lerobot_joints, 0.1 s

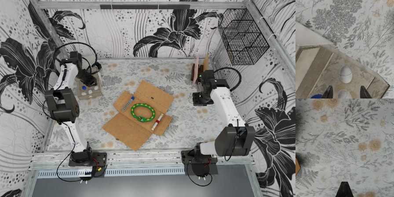R joints -1 80 70 -70 0 0, 264 -310 153, 17 0 -98, 0 -100 0, 0. L joints 7 117 102 -63 17 50, 440 312 126, 24 -24 -94, -71 -71 0, 36. Camera -151 1 936, 50 -3 -87, -3 -100 2
{"right_j1.pos": -0.7, "right_j2.pos": 79.9, "right_j3.pos": 69.5, "right_j4.pos": -70.3, "right_j5.pos": -0.3, "right_j6.pos": -0.4, "right_grip.pos": 0, "left_j1.pos": 7.4, "left_j2.pos": 116.6, "left_j3.pos": 101.7, "left_j4.pos": -63.5, "left_j5.pos": 17.4, "left_j6.pos": 50.1, "left_grip.pos": 39}

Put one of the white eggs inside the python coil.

{"right_j1.pos": -0.7, "right_j2.pos": 79.9, "right_j3.pos": 69.5, "right_j4.pos": -70.3, "right_j5.pos": -0.3, "right_j6.pos": -0.4, "right_grip.pos": 0, "left_j1.pos": 7.3, "left_j2.pos": 116.8, "left_j3.pos": 97.0, "left_j4.pos": -57.8, "left_j5.pos": 16.9, "left_j6.pos": 49.6, "left_grip.pos": 39}
